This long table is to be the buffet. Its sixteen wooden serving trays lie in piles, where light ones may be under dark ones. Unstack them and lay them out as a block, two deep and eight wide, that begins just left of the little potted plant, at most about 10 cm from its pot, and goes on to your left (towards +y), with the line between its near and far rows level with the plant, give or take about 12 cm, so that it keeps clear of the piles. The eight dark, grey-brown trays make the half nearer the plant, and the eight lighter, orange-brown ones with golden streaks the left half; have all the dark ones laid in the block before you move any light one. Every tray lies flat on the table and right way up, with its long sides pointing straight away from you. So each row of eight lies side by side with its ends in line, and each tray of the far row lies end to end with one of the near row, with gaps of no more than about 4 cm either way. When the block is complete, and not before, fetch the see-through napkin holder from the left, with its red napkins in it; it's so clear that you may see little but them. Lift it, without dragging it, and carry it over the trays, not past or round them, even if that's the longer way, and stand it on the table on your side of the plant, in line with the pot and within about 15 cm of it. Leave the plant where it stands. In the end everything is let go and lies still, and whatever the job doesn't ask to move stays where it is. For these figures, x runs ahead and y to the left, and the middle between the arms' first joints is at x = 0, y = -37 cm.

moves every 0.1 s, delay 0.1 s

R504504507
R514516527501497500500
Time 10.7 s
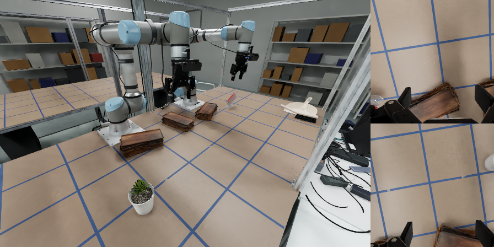C529 R495562408501600490421494440087 L585561501493600501423496437088

R526533558502494500500
R536553595503491499500
R531546584503492499500
R530559612504490499500
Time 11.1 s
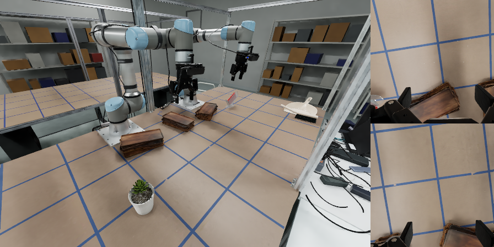C529 R500568419501600491423495436087 L585561501493600501423496437088

R523570637504488500500
R515558615503490500500
R504567637504488501500
R498550602503491501500
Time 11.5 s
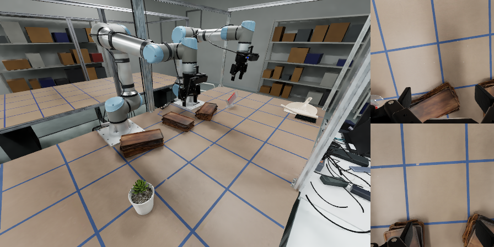C529 R506583448502600495429498430087 L585561501493600501423496437088

R486558621503490501500
R486544591502492501500
R475552606503491501500
R464554610503490501500
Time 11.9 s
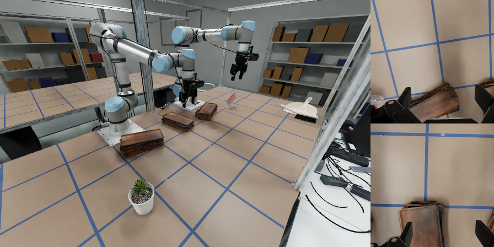C529 R504596475501600497435499424087 L585561501493600501423496437088

R469543587502492501500
R465540581502493501500
R470531561502494501500
R478521542501496501500
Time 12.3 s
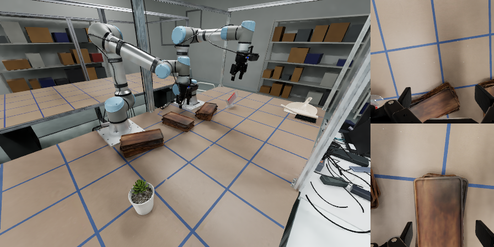C529 R497607497501600499440500420087 L585561501493600501423496437088

R485513526
R492507514
R496504507
R498502504
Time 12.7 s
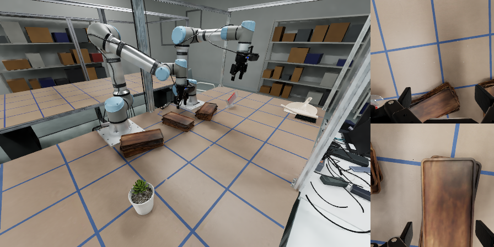C529 R492611505500600500443500418087 L585561501493600501423496437088

R499501502
hold
hold
hold
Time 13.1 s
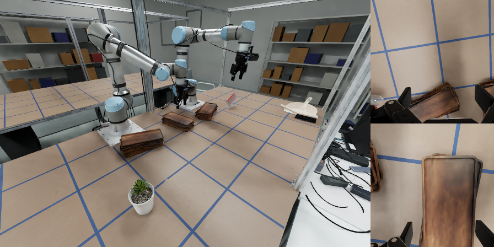C529 R492612506500600500443500418087 L585561501493600501423496437088

hold
R502504503500500500460
R504507506500500500460
R506511509500500500460
R507513511
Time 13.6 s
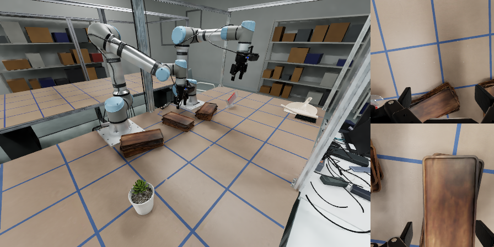C529 R492612506500600500443500418083 L585561501493600501423496437088

R507515512500501500460
R508516512500501500460
R508516512500501500473
R507517511500500500474
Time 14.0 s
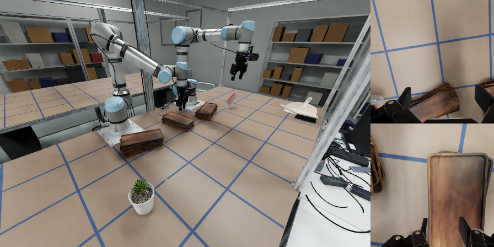C529 R494616509500600500442500418045 L585561501493600501423496437088

R507518510500500500479
R506518509500500499491
R505519508
R504520507
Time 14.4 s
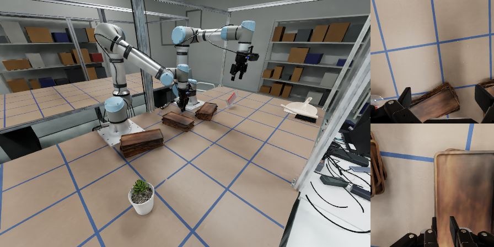C529 R495620512500600500442500418022 L585561501493600501423496437088

R503516505
R502516503
R502515502
R501514502
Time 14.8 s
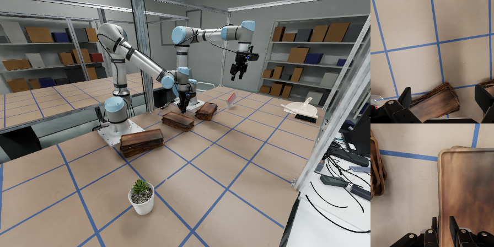C529 R496625513500600500442500418022 L585561501493600501423496437088

R501514501
R500513501
R500511500
R500510500
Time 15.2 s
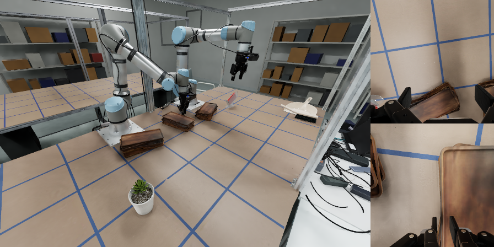C529 R496628513500600500442500418022 L585561501493600501423496437088

R500509500
R500507500
R500506500
R500504500500500500478
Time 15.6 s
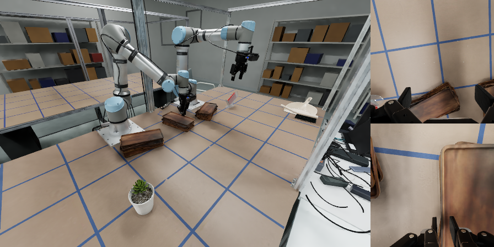C529 R496630513500600500442500418022 L585561501493600501423496437088

R500503500500500500478
R500502500500500500478
hold
R500499500500500501486
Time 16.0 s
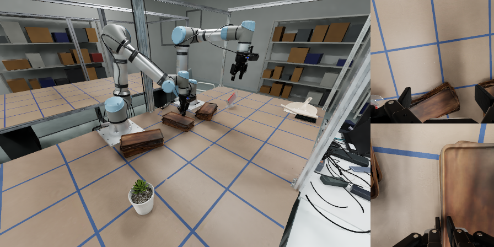C529 R496631514500600500442500418010 L585561501493600501423496437088

R500496500500500501494
R500490500500500501494
R500484500500500500494
R501479500
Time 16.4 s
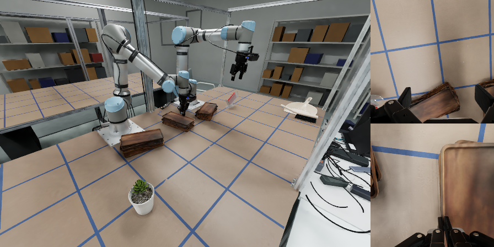C529 R496631513499600500442500418006 L585561501493600501423496437088

R501481500
R501486500
R501491500
R501494500
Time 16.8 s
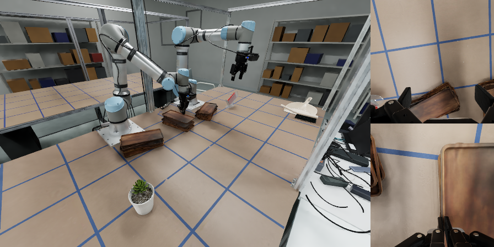C529 R496627513500600500442500418006 L585561501493600501423496437088

R501496500
R501497500
R501498500
hold
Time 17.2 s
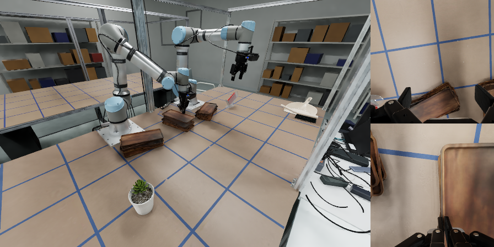C529 R496626513500600500442500418006 L585561501493600501423496437088

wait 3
R507500494
R525499478500501500494
R551498452
R579497417500503501494
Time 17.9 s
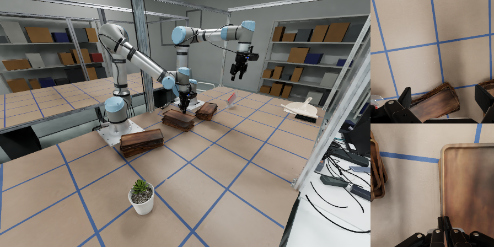C529 R499625512500600500442500419006 L585561501493600501423496437088

R569498425
R585499392500504501494
R563500414
R575502374500504500494
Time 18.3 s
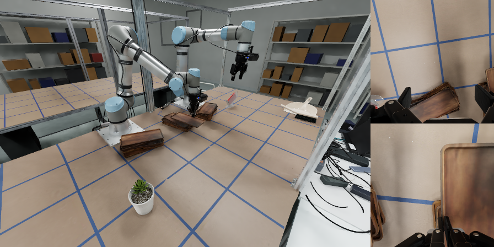C529 R517624493500600500440500420006 L585561501493600501423496437088

R556503399
R564506354500503500494
R547506383
R548510336500503501494
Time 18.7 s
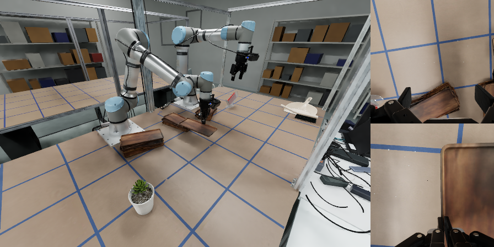C529 R533624466500600500438500422006 L585561501493600501423496437088

R533509371
R522508402
R516512364501503500494
R510511393
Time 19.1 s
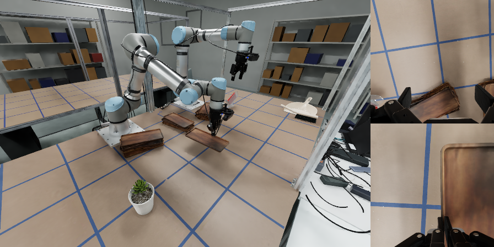C529 R543626435500600500436500423006 L585561501493600501423496437088

R502516340501504500494
R498514372500503500494
R484519336500504500494
R483516374
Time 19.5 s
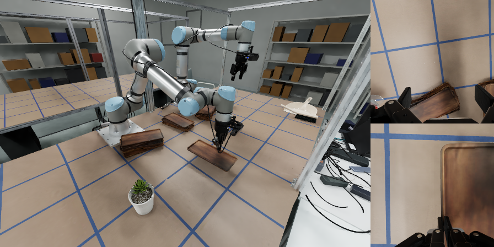C529 R545629403500600500434500425006 L585561501493600501423496437088

R469520351500503500494
R473516389
R462518377500502500494
R457518382500502500494
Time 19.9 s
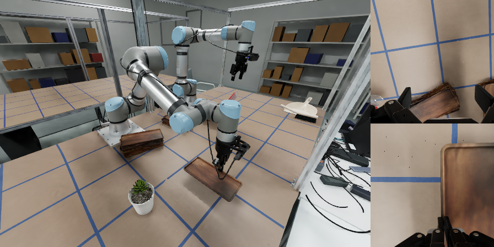C529 R540633370500600500433500426006 L585561501493600501423496437088

R460516399
R469513427
R480509455
R489506477
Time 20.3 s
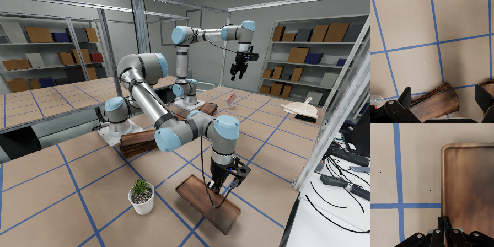C529 R532636345500600500432500427006 L585561501493600501423496437088

R494504489
R497503495
R498502498
R499502499
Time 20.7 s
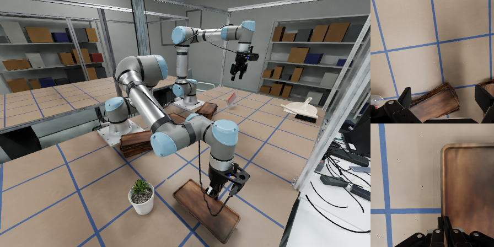C529 R530637341500600500431500427006 L585561501493600501423496437088

hold
hold
hold
hold
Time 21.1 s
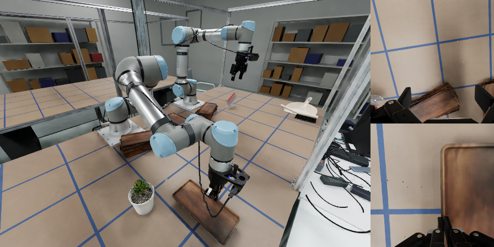C529 R530637341500600500431500427006 L585561501493600501423496437088

hold
R500504501
R500508501
R500510500
R500513501
R500513501
R500511501
R500511501
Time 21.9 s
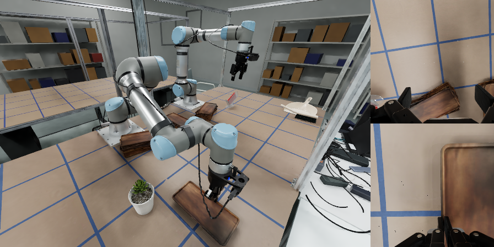C529 R530640341500600500431500427006 L585561501493600501423496437088

R500510500
R500508500
R500507500
R500505501500501500516
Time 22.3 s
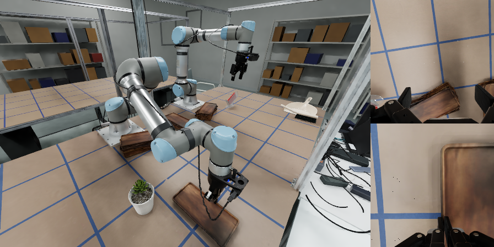C529 R530642341500600500431500427006 L585561501493600501423496437088

R500503501500501500516
R500502501500501500516
R500502501500500500516
R500500501500500500512
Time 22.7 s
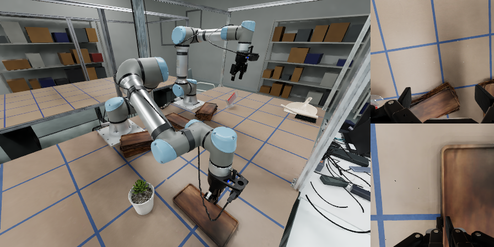C529 R530643341500600500431500428016 L585561501493600501423496437088

R500498501
R500491500
R500485500
R500479500
R500480499
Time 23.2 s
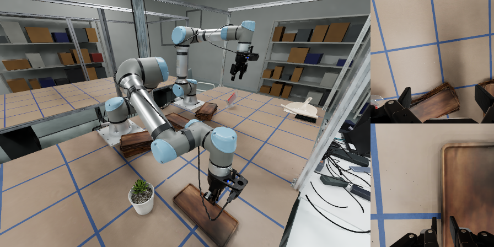C529 R530642341500600500431500428022 L585561501493600501423496437088

R500484499
R500489499
R501493499
R501494499
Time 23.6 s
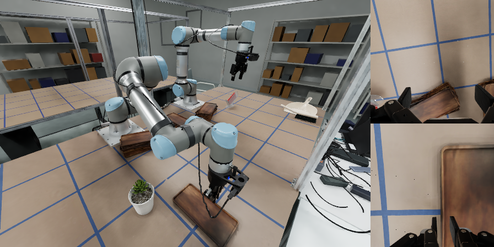C529 R530639341500600500431500428022 L585561501493600501423496437088

R501496499
R500497499
hold
hold
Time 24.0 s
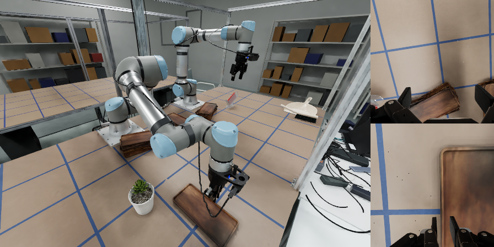C529 R530638341500600500431500428022 L585561501493600501423496437088

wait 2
R503499508
R512494532
R525487568500499501500
R536479613501497501500
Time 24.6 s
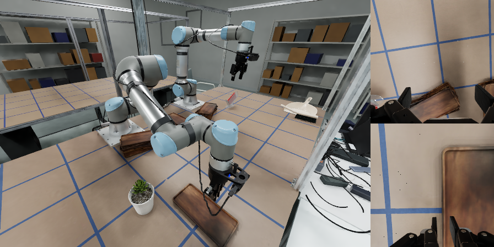C529 R531637343500600500431500428022 L585561501493600501423496437088

R530481601
R531476635500497500500
R520482605
R517478642500497500500
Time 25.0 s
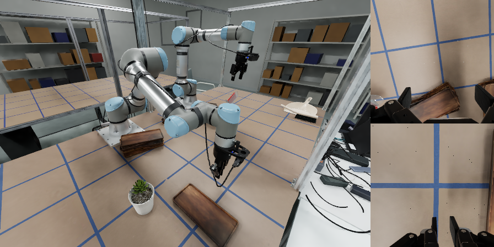C529 R539632369500600500433500426022 L585561501493600501423496437088

R510483611
R501480652500496500500
R497485619
R483482657500496500500
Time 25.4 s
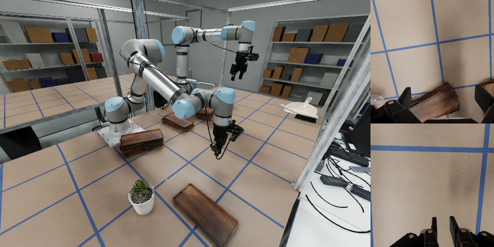C529 R542627400500600500434500424022 L585561501493600501423496437088

R483487621
R465486654500497501500
R469491618
R448491645500497501500
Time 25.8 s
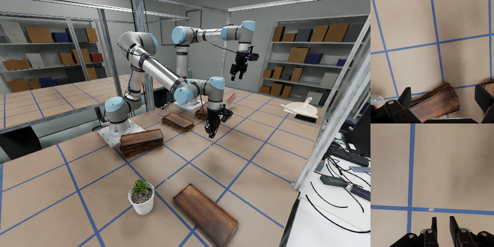C529 R537623433500600500437500423022 L585561501493600501423496437088

R456494610
R435496630500496500500
R447498597
R428501611500497500500
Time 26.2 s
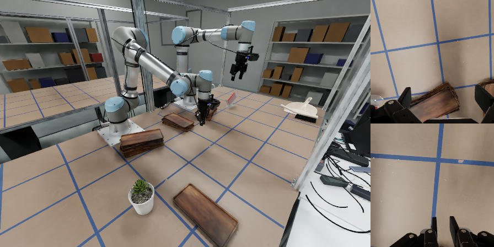C529 R526620463500600500439500421022 L585561501493600501423496437088

R414503613500496500500
R428504589
R422506584
R428507570500498500500
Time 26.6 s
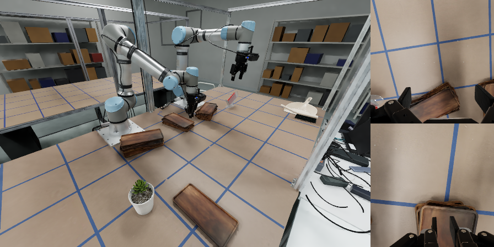C529 R508620489500600500441500419022 L585561501493600501423496437088

R439507555
R456506538
R473504522
R485503511
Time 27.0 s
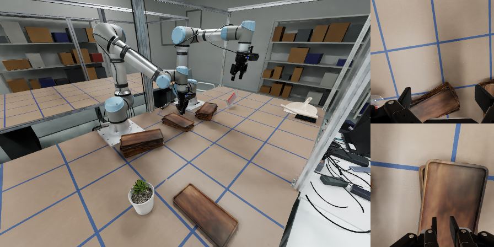C529 R493622502500600500442500419022 L585561501493600501423496437088

R493502505
R496502502
R498501501
R499501501
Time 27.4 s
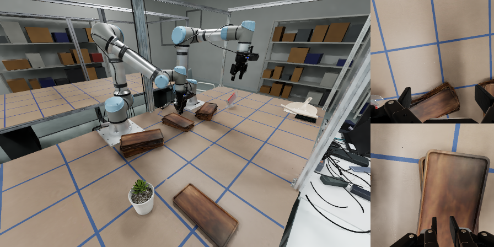C529 R491622504500600500442500419022 L585561501493600501423496437088

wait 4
R504503503500502500500
R507505506500504500500
R511507509500506500500
R514508511500507500500
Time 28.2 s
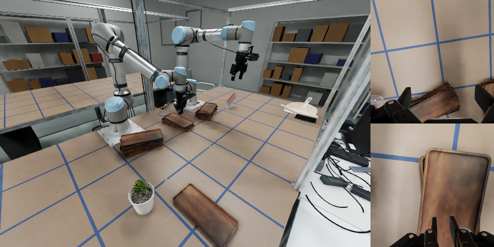C529 R491623505500600500441500419022 L585561501493600501423496437088

R515510512500508500500
R515511512500508500500
R514512512500508500500
R513513511500508500500
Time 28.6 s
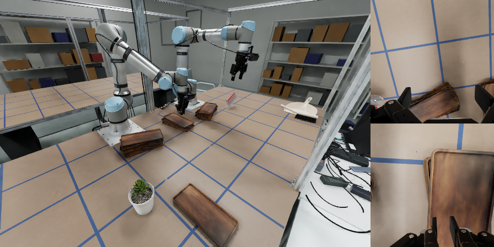C529 R494625508500600500436500423022 L585561501493600501423496437088

R510510509500506500500
R508512507500505500500
R507512505500504500500
R506512504
